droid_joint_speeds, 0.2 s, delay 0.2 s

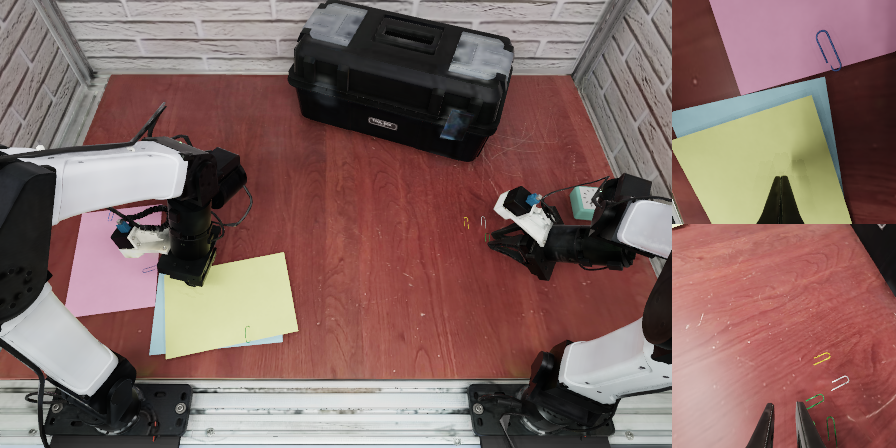R joints -25 83 34 -31 -50 -83, 259 -283 57, 42 65 -64, 87 -49 7, 18. L joints -25 96 54 -63 -7 -108, 196 229 37, -19 21 -96, 97 -13 -21, 0. Camera -118 -6 707, 53 0 -85, 0 -100 0

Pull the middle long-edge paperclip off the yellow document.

[0.82, -0.37, -0.05, -0.03, 0.70, 0.99, 0.82, 0.00, 0.00, 0.00, 0.00, 0.00, 0.00, 1.00]
